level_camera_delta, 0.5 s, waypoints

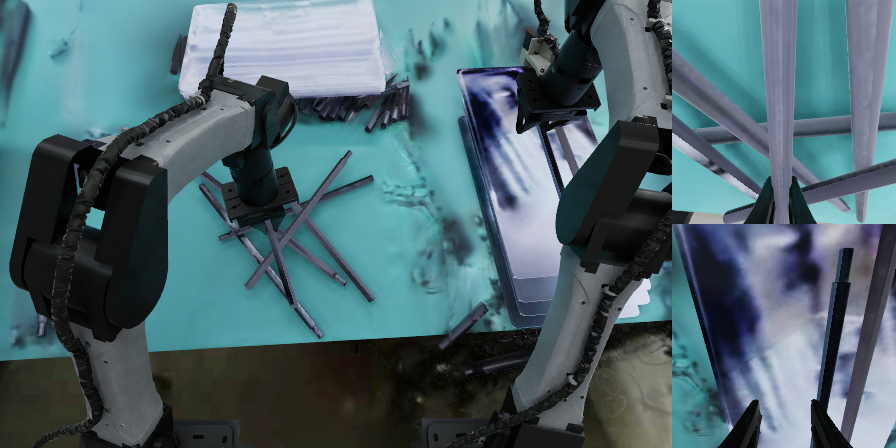R 309 590 450, -1 100 6, 100 1 9, 37. L -97 670 315, 6 98 -16, 95 -1 32, 12. Camera 709, 1 90 43, 100 -1 0

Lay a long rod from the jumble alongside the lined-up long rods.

R337487464501540499501 L446449489501501501488
